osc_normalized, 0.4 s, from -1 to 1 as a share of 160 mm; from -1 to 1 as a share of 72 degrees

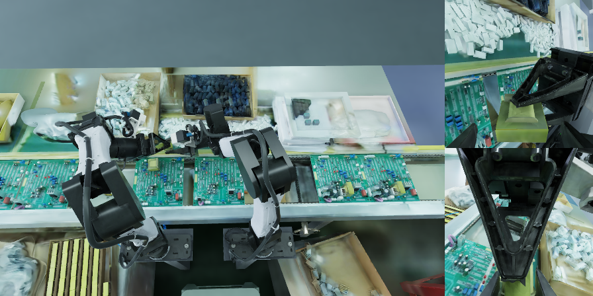R 287 132 144, -12 98 -16, 92 18 35, 31. L 275 156 158, 34 -71 -62, -13 -69 71, 78. Camera -118 -26 872, 48 -2 -88, -2 -100 1

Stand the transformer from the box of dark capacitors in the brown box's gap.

[0.000, 0.000, 0.000, 0.000, 0.000, 0.000, 1.00, 0.003, -0.001, -0.002, 0.001, -0.002, 0.000, 0.18]
